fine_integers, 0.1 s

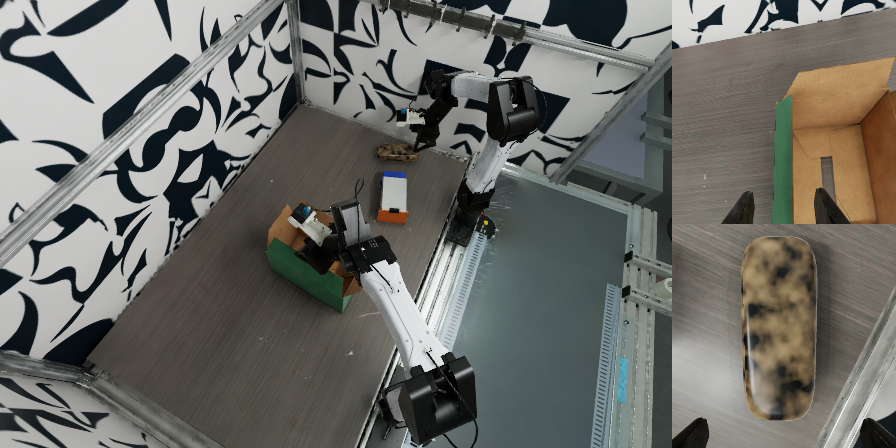R 250 -489 83, 30 13 -94, 41 -91 1, 90. L 346 107 231, 76 3 -65, -9 -98 -16, 39. Camera 127 384 944, 22 -45 -87, -90 -44 0
24951,-48892,8318,-29716,-6318,-5021,9023,34561,10666,23145,-27565,2264,-12558,3941

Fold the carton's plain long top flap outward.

24949,-48887,8318,-29701,-6337,-5024,9100,34650,11153,23467,-27769,2276,-13007,4044
